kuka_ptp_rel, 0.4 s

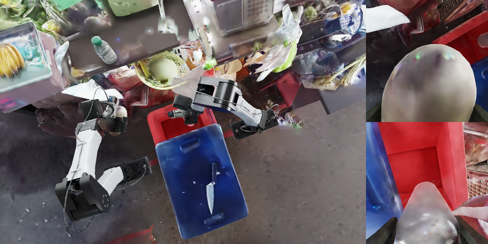R joints 53 131 45 7 -7 -26, 177 -45 -247, 3 23 -97, 98 -18 -1, 77. L joints -5 76 37 -38 6 24, 236 271 -57, 21 -13 -97, -50 -87 0, 89. Camera 4 -1 867, 13 -1 -99, -35 -94 -4

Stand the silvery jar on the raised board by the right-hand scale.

R: PTP_REL {A1 0.46, A2 -11.79, A3 -1.61, A4 -9.17, A5 0.33, A6 2.88}
R: GRIP(36.4)
L: GRIP(69.8)
